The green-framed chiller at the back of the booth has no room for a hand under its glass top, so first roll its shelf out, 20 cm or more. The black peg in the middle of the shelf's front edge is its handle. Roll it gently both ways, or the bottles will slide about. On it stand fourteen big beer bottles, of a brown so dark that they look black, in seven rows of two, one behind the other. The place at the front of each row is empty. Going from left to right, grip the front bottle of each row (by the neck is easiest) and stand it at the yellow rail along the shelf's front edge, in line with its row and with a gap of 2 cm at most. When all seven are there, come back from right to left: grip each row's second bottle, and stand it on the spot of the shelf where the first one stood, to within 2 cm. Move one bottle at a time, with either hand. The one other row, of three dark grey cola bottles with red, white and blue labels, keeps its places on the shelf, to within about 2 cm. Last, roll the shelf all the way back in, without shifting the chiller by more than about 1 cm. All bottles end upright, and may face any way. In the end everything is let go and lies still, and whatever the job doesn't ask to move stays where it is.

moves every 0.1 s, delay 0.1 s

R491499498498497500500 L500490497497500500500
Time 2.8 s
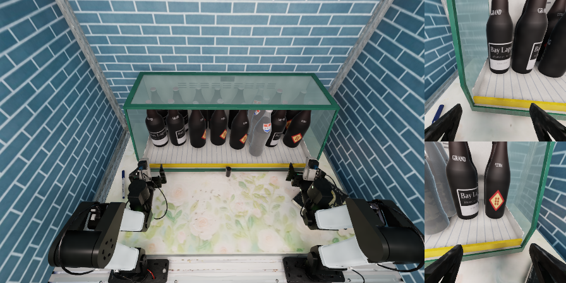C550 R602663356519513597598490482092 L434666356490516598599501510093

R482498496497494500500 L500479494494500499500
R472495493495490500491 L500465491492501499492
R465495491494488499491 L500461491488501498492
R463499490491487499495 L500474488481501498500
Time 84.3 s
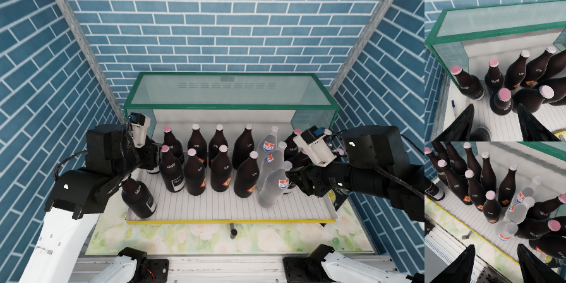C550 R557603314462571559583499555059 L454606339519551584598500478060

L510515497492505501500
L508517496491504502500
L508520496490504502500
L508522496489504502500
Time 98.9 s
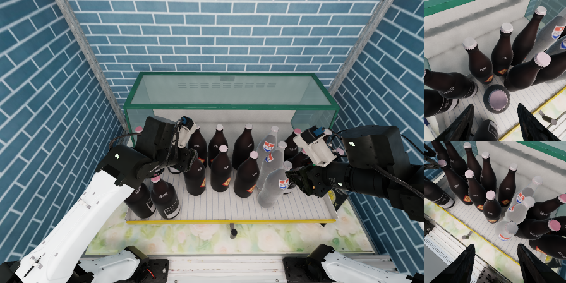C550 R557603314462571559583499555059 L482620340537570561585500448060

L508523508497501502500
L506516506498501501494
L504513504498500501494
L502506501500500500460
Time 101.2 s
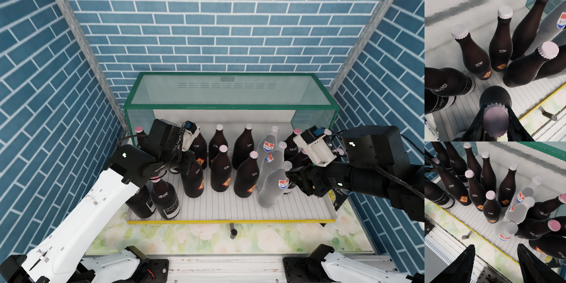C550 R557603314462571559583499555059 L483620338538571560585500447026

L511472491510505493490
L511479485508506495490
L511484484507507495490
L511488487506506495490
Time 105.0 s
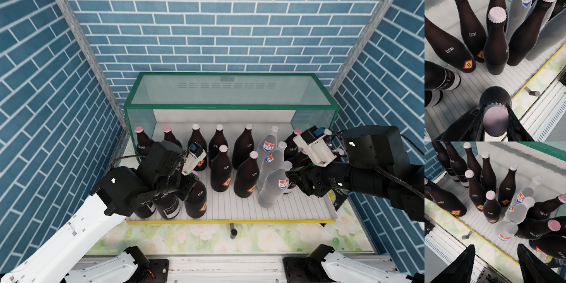C550 R557603314462571559583499555059 L487624320546573550574499433026

L483534483489500510490
L479540478487500512490
L480539479487500512490
L482539481486500512490
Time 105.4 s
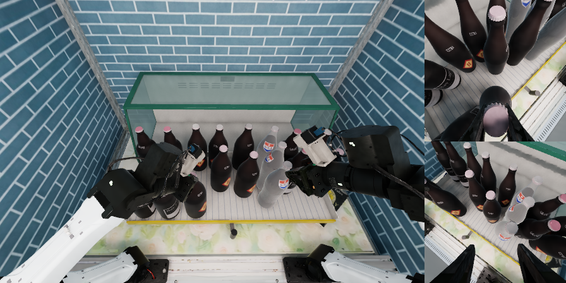C550 R557603314462571559583499555059 L486624318547573550574499433026

L484539483486500512490
L484539483486500513490
L484539484486499513490
L484538484486499513490
L484538483486500512490
L484537484486500512490
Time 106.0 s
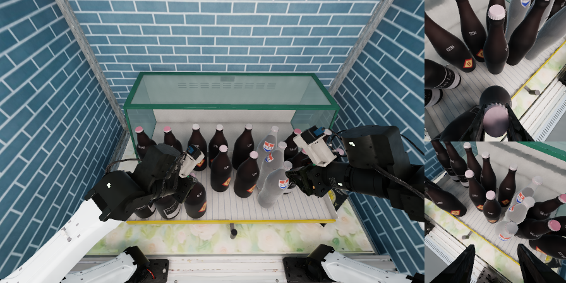C550 R557603314462571559583499555059 L486624318547572551574499433026

L490521490492500507536
L496504497498499502536
L496492497500499500528
L496479497502499498500
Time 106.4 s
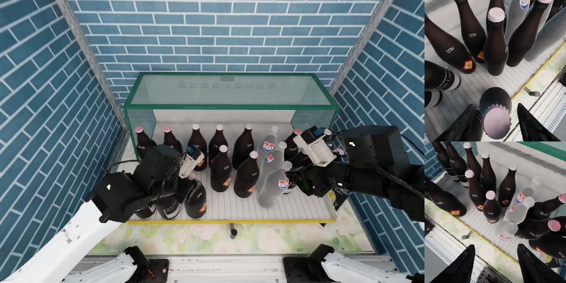C550 R557603314462571559583499555059 L487623319549569553574499433060

L502467503503500497500
L509459511504500497500
L517474519
L521495524495500504500
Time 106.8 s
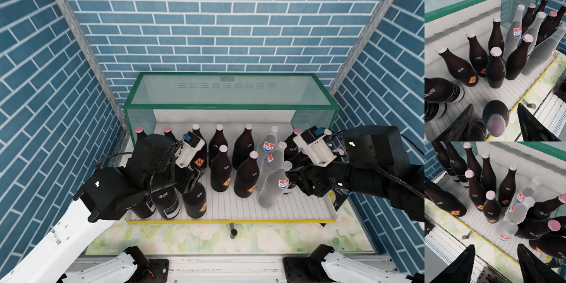C550 R557603314462571559583499555059 L491607324556557560574499432060

L522510525491500507500
L513513514491500508500
L511510511492500507500
L509508508493500506500
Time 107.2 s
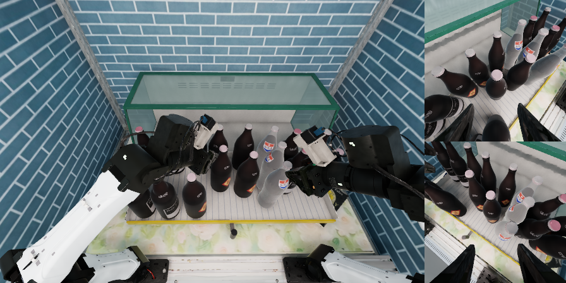C550 R557603314462571559583499555059 L499607333555560559574499432060

L510508510493500506500
L509513509492500507500
L506515506491500508500
L502514501492500507500
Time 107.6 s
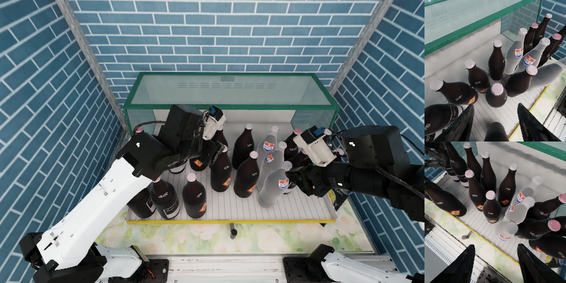C550 R557603314462571559583499555059 L504605339555559559574499432060

L499518497491500508500
L497523495490500509500
L497524496490500509500
L497527496489500509500
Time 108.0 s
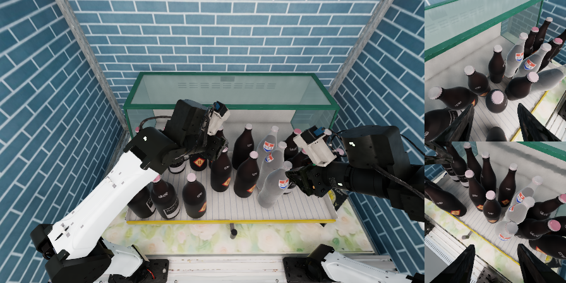C550 R557603314462571559583499555059 L507604342555559559574499432060

L497527495489500510500
L496524494490500509500
L495522492490500509500
L493521490491500508500
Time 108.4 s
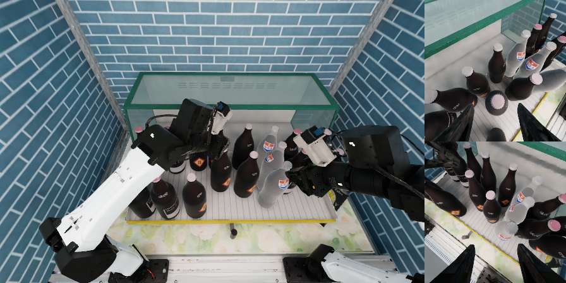C550 R557603314462571559583499555059 L508606343554561558574499432060

L492520490491500508500
L492520490491500508500
L492520490491500508500
L492519490491500508500
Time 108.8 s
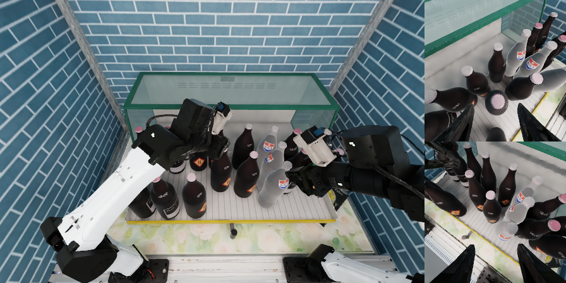C550 R557603314462571559583499555059 L508607343553562557574499432060

L493517491492500507500
L493514491494500506500
L494510492495500504500
L496507494497500503500
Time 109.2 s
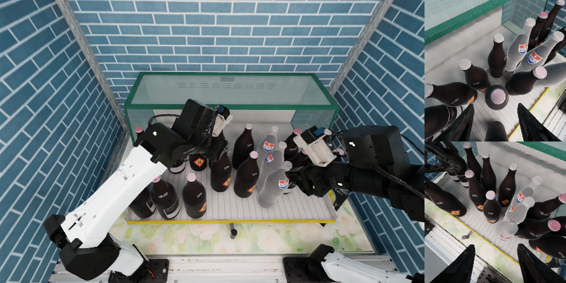C550 R557603314462571559583499555059 L507610342550567555574499433060

L498503497
hold
hold
L501498501
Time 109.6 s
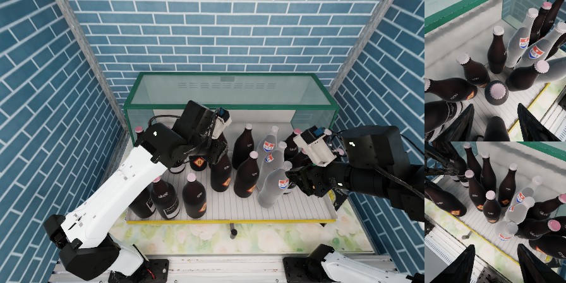C550 R557603314462571559583499555059 L506612341549570553574499433060

L501498501
L501498501
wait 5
L504508503499500501500
L506516506497500502500
L511529510494500505500
L513540512491500507500
